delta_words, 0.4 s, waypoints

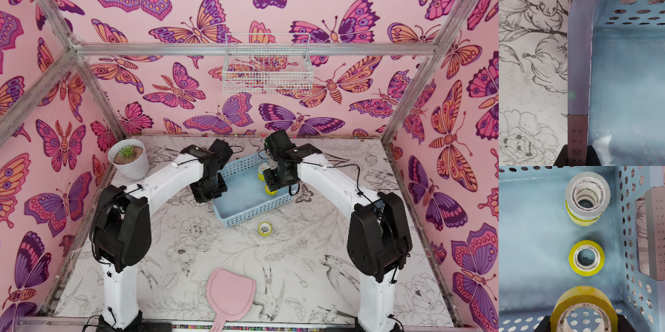R 82 699 482, -12 92 37, 93 -2 36, 45. L -138 735 447, -9 98 18, 90 0 43, 12. Camera 815, -1 79 62, 100 1 0

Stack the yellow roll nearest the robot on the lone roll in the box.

R up 4 away 17 ccw 1 tipleft 2 close 15 L right 0 tipaway 0 close 12
